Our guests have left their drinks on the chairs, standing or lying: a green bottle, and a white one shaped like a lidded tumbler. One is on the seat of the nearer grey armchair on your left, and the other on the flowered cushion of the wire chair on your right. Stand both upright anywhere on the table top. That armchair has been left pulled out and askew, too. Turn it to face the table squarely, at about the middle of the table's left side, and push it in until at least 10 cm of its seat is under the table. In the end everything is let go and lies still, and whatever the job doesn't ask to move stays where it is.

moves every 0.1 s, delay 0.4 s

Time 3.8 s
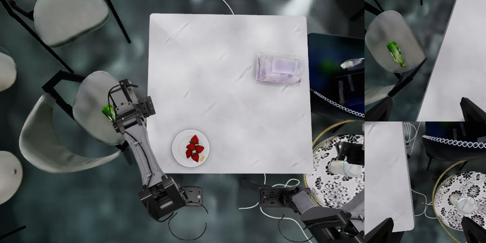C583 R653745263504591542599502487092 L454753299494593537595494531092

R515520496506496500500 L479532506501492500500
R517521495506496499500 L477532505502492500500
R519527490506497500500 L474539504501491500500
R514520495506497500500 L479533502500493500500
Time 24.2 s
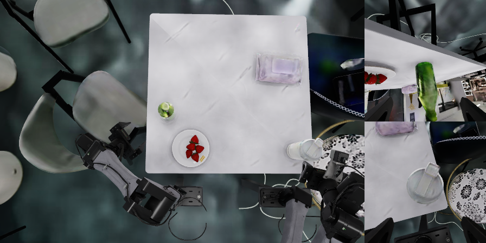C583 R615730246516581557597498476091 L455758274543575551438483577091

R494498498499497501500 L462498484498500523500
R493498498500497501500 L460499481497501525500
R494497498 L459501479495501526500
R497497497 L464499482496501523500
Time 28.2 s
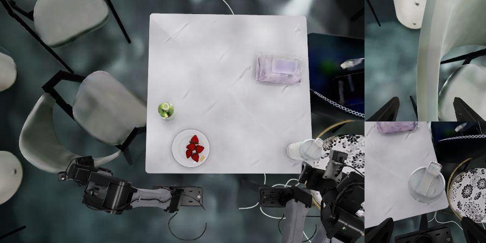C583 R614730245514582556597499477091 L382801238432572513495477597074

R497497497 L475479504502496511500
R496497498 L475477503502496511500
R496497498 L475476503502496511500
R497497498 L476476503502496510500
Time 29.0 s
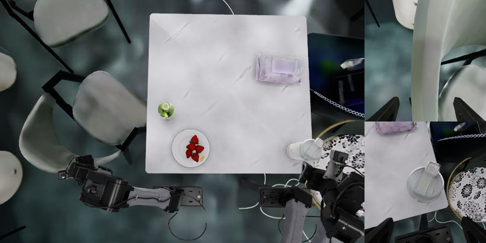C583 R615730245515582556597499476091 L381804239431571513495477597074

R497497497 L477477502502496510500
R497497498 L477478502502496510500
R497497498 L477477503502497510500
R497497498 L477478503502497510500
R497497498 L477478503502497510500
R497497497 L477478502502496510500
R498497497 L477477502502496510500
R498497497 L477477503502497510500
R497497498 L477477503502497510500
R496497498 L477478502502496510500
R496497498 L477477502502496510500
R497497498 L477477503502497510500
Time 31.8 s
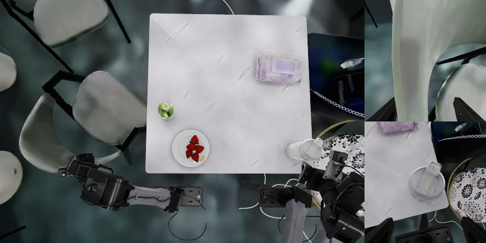C583 R614730245514582556597499477091 L381804242431571515498478597074

R499498498 L494492508501500504500
R498498498 L494492506501500503500
R498498498 L494492505501500503500
R498498498 L494492505501500503500
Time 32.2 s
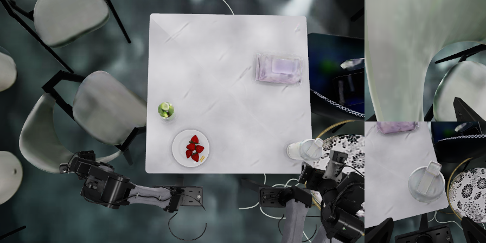C583 R614730245514582556597499477091 L382804245432571517500478597074

R498498498 L493492505501500503500
R498498498 L494492505501500503500
R498498498 L493492505501500503500
R498498498 L493492505501500503500
R497498498 L493492505501500503500
R497498498 L494492505501500503500
R497498498 L493492505501500503500
R498498498 L493492505501500503500
R498498498 L493492505501499503500
R498498498 L494492505501499503500
R497498498 L493492505501499503500
R497498499 L493492505501500503500
R497498499 L493492505502500503500
R498498498 L493492505502500503500
R498498498 L493492505501500503500
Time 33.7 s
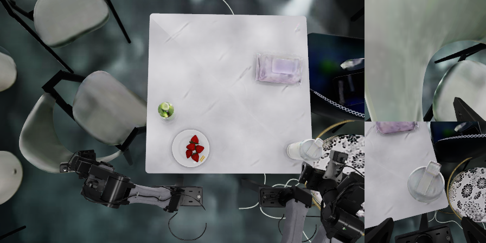C583 R615730245515582556597499476091 L382804246432571517501478598074

R498498498 L493492504501499503500
R498498498 L493492505501499503500
R498498498 L493492505502500503500
R498498498 L493492505502500503500
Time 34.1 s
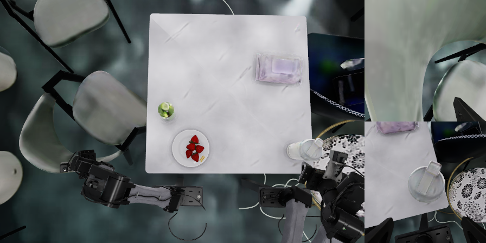C583 R614730245514582556597499477091 L382804246432571517501478598074

R498498498 L493492505502500503500
R498498498 L493492505501499503500
R498498498 L493492504501499503500
R498498498 L493492504502499503500
R498498498 L493492505502500503500
R498498498 L493492505502500503500
R498498498 L493492505502500503500
R498498498 L493492504501499503500
R498498498 L493492504501499503500
R498498498 L493492504501499503500
R498498498 L494492505502500503500
R498498498 L493492505502500503500
R498498498 L494492504502500503500
R497498498 L493492504502500503500
R497498499 L493492504501499503500
R497498499 L493492504501499503500
R497498498 L493492504501499503500
R498498498 L493492504502500503500
R498498498 L496494506
R498498498 L498495507501501502500
R497498499 L500497508501501501500
R497498499 L500497508
R497498499 L500497507
R498498498 L500497507
R498498498 L500497507
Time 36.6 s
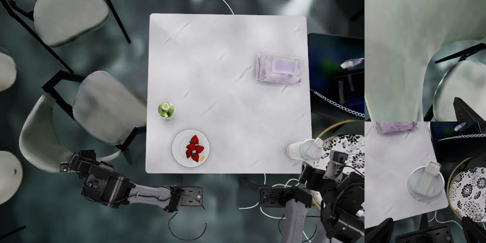C583 R615730245515582556597499476091 L382804246432571516501478598074

R498498498 L500497507
R498498498 L500497507
R498498498 L500497507
R498498498 L499497507
R498498499 L499497506
R498498499 L499497506
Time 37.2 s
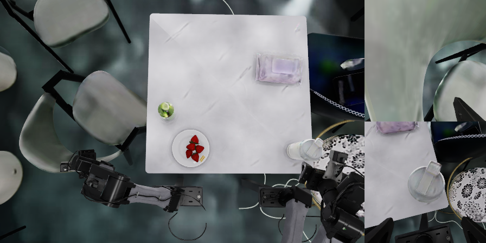C583 R614730245514582556597499477091 L382804246431571516501479598074

R498498498 L499497506
R498498498 L499497506
R498498499 L499497506
R497498499 L499497506
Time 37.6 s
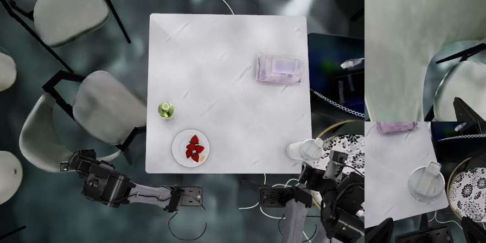C583 R614730245514582556597499477091 L382804246431571515501480598074

R497498499 L499497506
R498498498 L499497506
R498498498 L499497506
R498498498 L499497505
R498498498 L499497505
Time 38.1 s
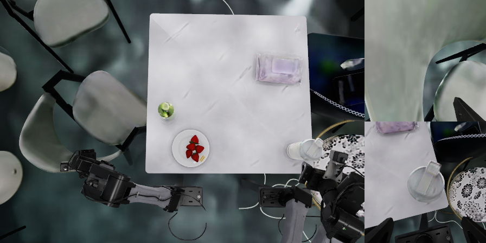C583 R614730245515582556597499477091 L382804246431571515500480598074

R498498498 L499497505
R498498499 L499497505
R497498499 L499497505
R497498499 L499497505
R498498498 L499497505
R499498498 L499497505
R499498498 L499497505
R498498498 L499497505
R497498499 L499497505
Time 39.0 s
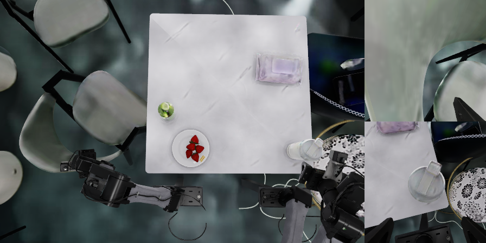C583 R614730245514582556597499477091 L382804246431571515500480598074

R497498499 L499497505
R498498499 L499497505
R498498498 L499497505
R498498498 L499497505
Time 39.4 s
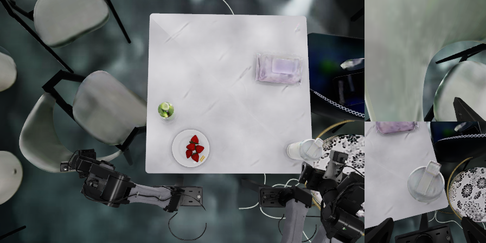C583 R614730245515582556597499477091 L382804246431571515500480598074

R498498498 L499497505
R498498499 L499497505
R498498499 L499497505501502500460
R498498499 L499497505501502501460
R498498499 L499496511503505501460
R497498499 L499494519505507502464
R497498499 L499493521506508502473
R498498498 L499493522506509502475
R499498498 L499493521506509502475
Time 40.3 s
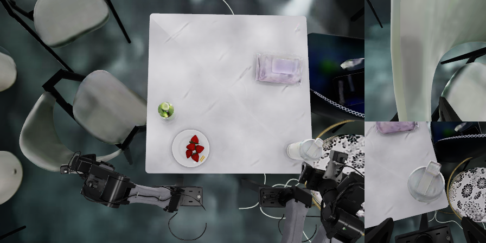C583 R614730245514582556597499477091 L383805242432572508495483598031

R499498498 L499493521505509502475
R499498498 L499496507502514502490
R499498498 L499499492500520501490
R498498498 L500500493499520501490
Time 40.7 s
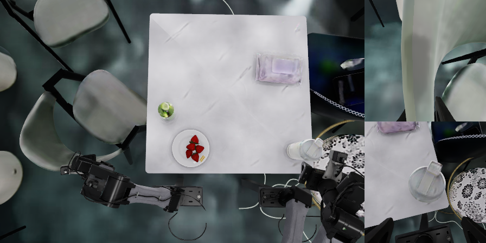C583 R614730245514582556597499477091 L383805242432573508494483598026

R497498499 L501502481494524501490
R498498499 L501506467489526501490
R498498498 L502505470488525502490
R499498498 L498502469488529504490
R498498498 L496500469487531505490
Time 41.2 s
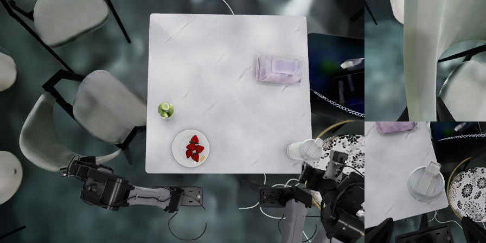C583 R614730245514582556597499476091 L383805241433573515498478598025

R498498498 L497495472488534506490
R498498498 L500489477489537508490
R498498498 L505484480491538510490
R498498498 L510478483493539513490
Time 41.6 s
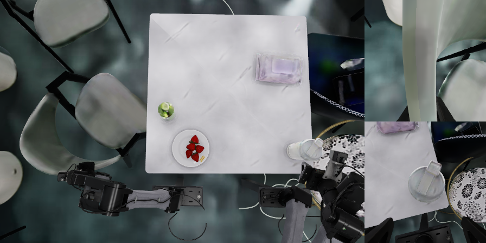C583 R614730245514582556597499477091 L381805236435573523508477597026

R498498499 L503470477492533518490
R498498498 L494461471492527522490
R498498498 L493460488495528524490
R498498499 L492459506498530525490
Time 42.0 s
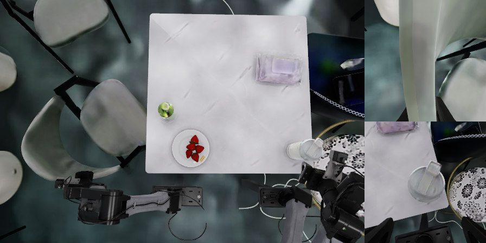C583 R614730245514582556597499477091 L380805228439573530520477595026

R497498499 L494459524501533524490
R497498499 L497459536505536524490
R498498499 L504462549509538520490
R498498499 L511465561513540516490
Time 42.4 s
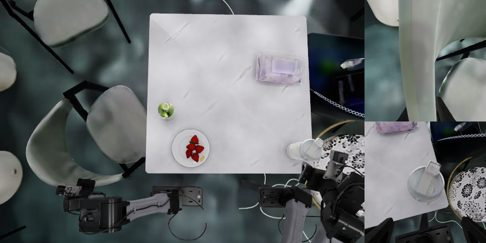C583 R615730245515582556597499476091 L383805222442573536528477593026

R498498499 L511465560513540516490
R497498499 L517469572516543513490
R497498499 L517469570516543513490
R498498498 L517469566516541513490
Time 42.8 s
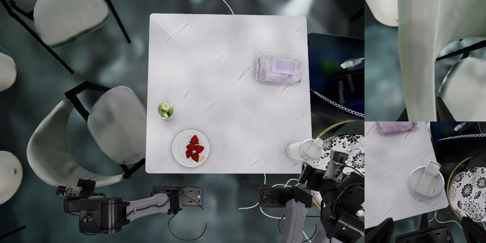C583 R615730245515582556597499476091 L383805222442573536529477593026

R499498498 L524474574518543509490
R499498498 L524474567517541509490
R498497499 L524475562517540508490
R498497499 L525477568517543507490
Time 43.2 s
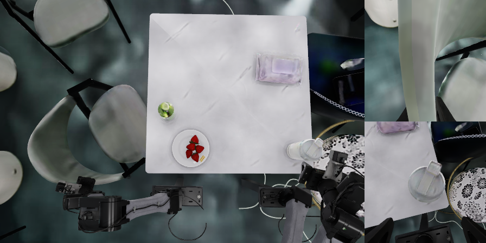C583 R614730245514582556597499477091 L382805225443573538532477592026

R497498499 L524478573516545507490
R497498499 L524478567516543507490
R498498499 L527479567516542506490
R498498499 L528480565516541506490
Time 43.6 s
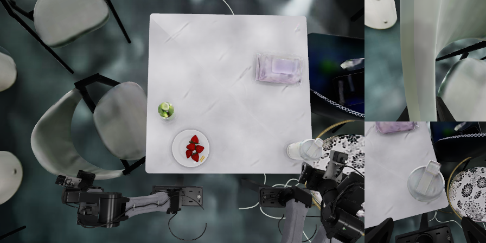C583 R614730245515582556597499476091 L382805232446572543539476589026

R498498499 L528481563516541505490
R498498499 L528481561516540505490
R498498499 L529481559516539505490
R498498499 L530482556516538505490
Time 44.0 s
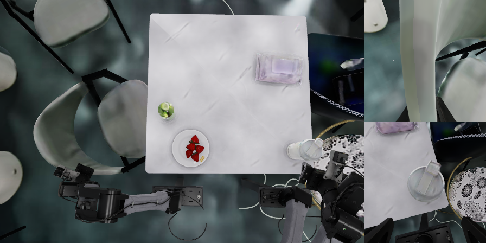C583 R614730245515582556597499476091 L380805240451573549548476584026

R497498499 L530482553516537505490
R498498499 L530482552515536505490
R498498499 L531482552515536505490
R498498499 L531483552515536505490
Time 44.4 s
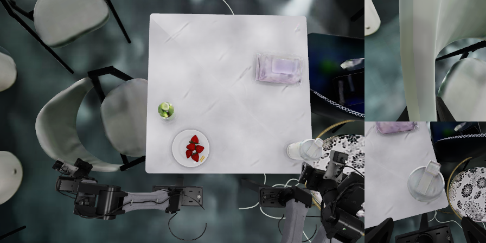C583 R614730245515582556597499476091 L379805246455573552554476581026

R497498499 L531483550515535505490
R498498499 L531483547515534504490
R498498499 L532483544515534504490
R498498499 L532483542515533504490
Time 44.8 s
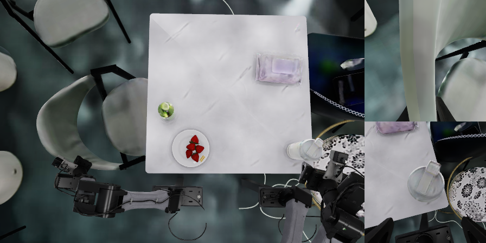C583 R614730245515582556597499476091 L379805249457573553557476579026

R498498499 L532483541515533504490
R498498499 L532483540515532504490
R498498499 L532482540515532504490
R497498499 L532482540515532504490
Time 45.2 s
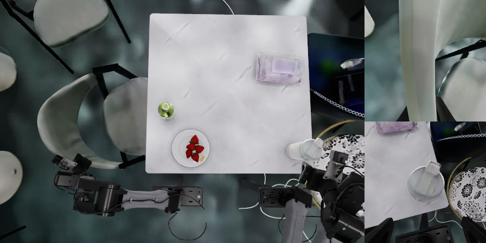C583 R614730245515582556597499476091 L378805251458573554559477577026

R498498499 L531482540515532504490
R498498499 L531482540515532504490
R498498499 L532482540515532504490
R498498499 L531482540515532504490
R498498499 L532482539515532504490
R498498499 L532482539515532504490
R498498499 L531482539515532504490
R498498499 L532482540515532504490
R497498499 L531482539515532504490
R497498499 L531482539515532504490
R498498499 L531482540515532504490
R498498499 L532482539515532504490
R498498499 L531482539515532504490
R498498499 L532482539515532504490
R498498499 L532482539515532504490
R498498499 L531482539515532504490
R498499499 L531482539515532504490
R498499499 L532482539515532504490
R498499499 L532482540515532504490
R499499499 L531491539512528500490
L531499540509525497490
R499499499 L530503551507523494490
R498499499 L530506562506520492490
R498499499 L534509572505519490490
R498499499 L537508562506518490490
R498499500 L540510563505517489490
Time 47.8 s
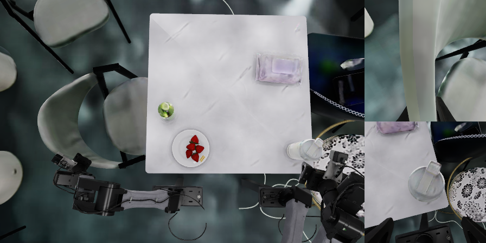C583 R614730245514582556597499477091 L378805252458573554560477577026

R498499500 L540511553505515488490
L540512553504514487490
L541514555503513486490
L541514551502512486490
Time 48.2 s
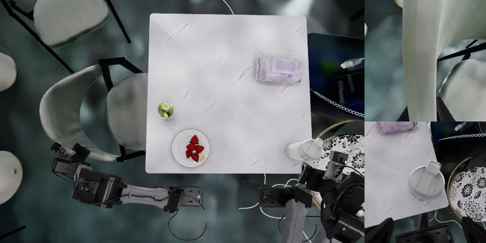C583 R614730245514582556597499476091 L377805264461573556563477574025

L546512553502512487490
L549510552502512488490
L549509549502512488490
L544509539503512488490
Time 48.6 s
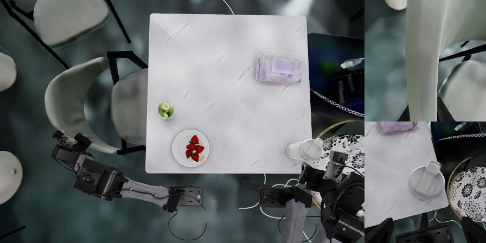C583 R614730245514582556597499477091 L378805276464573558567477570025

L544508533503511489490
L543507527503511489490
L543506524503511489490
L543506523502511489490
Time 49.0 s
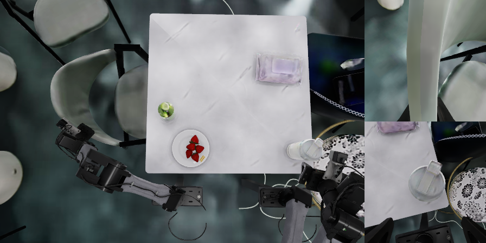C583 R614730245514582556597499477091 L381805286466574558569477569025

L544505524503511489490
L546504525503511489490
L547504526503511489490
L548503527503511489490
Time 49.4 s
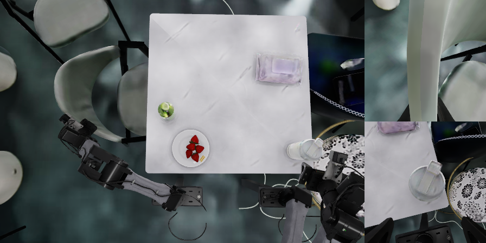C583 R614729245514582556597499477091 L384805291468574559571477567025

L549503527502512489490
L547504524502511489490
L545504521502511489490
L542503517502511489490
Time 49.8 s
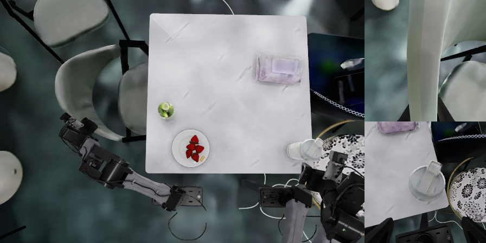C583 R614729245514582556597499477091 L385805293468574559571477567025

L540503514503511489490
L539503513503511489490
L539503513503511489490
L539503513503511489490
